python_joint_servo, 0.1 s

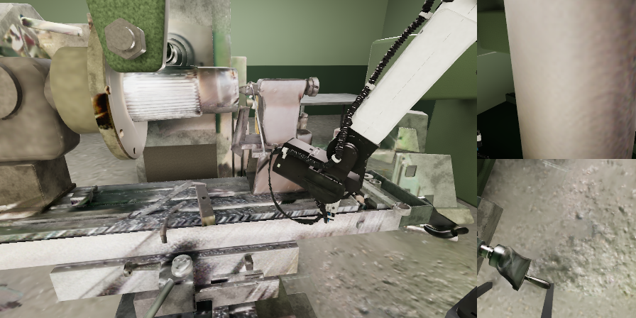R joints -12 77 98 -84 -6 -12, 274 -271 313, 46 0 -89, 2 -100 1, 94. L joints 31 102 41 -11 85 -108, 322 229 115, 54 -84 -8, 84 54 2, 60. Camera -35 693 320, 83 -44 -35, -47 -88 0
right.servo_j([-0.207, 1.342, 1.710, -1.467, -0.098, -0.208])
right.gripper.move(0.094)
left.servo_j([0.547, 1.780, 0.718, -0.185, 1.481, -1.877])
left.gripper.move(0.060)

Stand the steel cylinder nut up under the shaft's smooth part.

left.servo_j([0.525, 1.811, 0.739, -0.156, 1.493, -1.907])
